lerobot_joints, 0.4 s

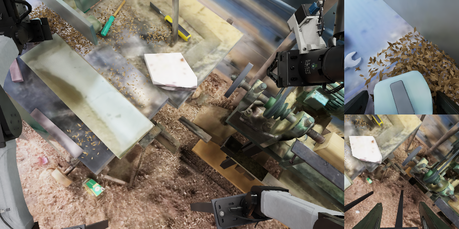R joints -12 76 92 -80 -6 -8, 278 -322 291, 44 2 -90, -4 -100 -4, 53. L joints 3 156 132 -19 1 1, 684 309 21, 72 2 -69, 2 -100 0, 90. Camera 57 1 729, 33 -14 -93, -17 -98 9
{"right_j1.pos": -12.3, "right_j2.pos": 76.1, "right_j3.pos": 92.1, "right_j4.pos": -80.3, "right_j5.pos": -6.4, "right_j6.pos": -8.4, "right_grip.pos": 57, "left_j1.pos": 2.6, "left_j2.pos": 155.8, "left_j3.pos": 131.7, "left_j4.pos": -19.4, "left_j5.pos": 1.0, "left_j6.pos": 1.0, "left_grip.pos": 98}

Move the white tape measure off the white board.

{"right_j1.pos": -3.9, "right_j2.pos": 63.9, "right_j3.pos": 71.5, "right_j4.pos": -66.3, "right_j5.pos": -10.2, "right_j6.pos": 10.8, "right_grip.pos": 57, "left_j1.pos": 2.5, "left_j2.pos": 154.3, "left_j3.pos": 132.2, "left_j4.pos": -20.8, "left_j5.pos": 0.6, "left_j6.pos": 1.1, "left_grip.pos": 99}
